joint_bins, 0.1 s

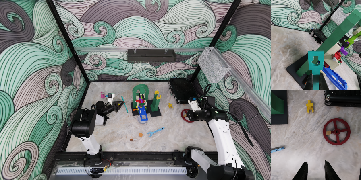R joints -10 59 59 -64 -9 -17, 235 -321 190, 46 6 -88, 14 -99 0, 30. L joints -2 102 29 67 54 -32, 371 157 142, 56 -82 -6, -64 -48 60, 11. Camera -126 57 887, 64 0 -76, 0 -100 0

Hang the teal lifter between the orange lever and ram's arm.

128 128 128 128 128 128 84 128 132 129 135 132 133 0
